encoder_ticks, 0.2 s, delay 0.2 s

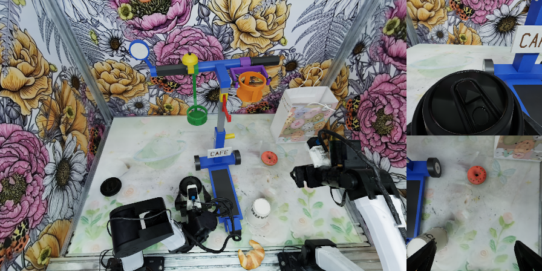R joints -1 55 66 -67 -5 -8, 234 -292 236, 56 9 -82, 15 -99 0, 94. L joints -69 101 20 56 -74 -25, 250 106 85, 99 12 -12, 12 -99 0, 91. Camera -109 72 860, 64 -2 -77, -3 -100 0
2040,2672,2799,1284,1992,1962,94,1265,3201,2276,2685,1202,1768,91

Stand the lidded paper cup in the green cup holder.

2040,2672,2799,1284,1992,1962,94,1273,3220,2262,2721,1220,1784,91
